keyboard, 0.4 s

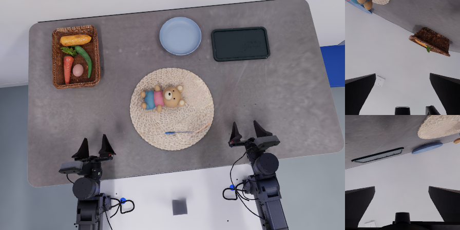R 289 884 142, -19 22 96, -96 -25 -13, 88. L -281 858 79, -4 12 99, -89 44 -9, 88. Camera 1012, 1 98 20, 100 -1 0

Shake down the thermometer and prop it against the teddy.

L> d29 f5 w4 k6 q1 l5 x14
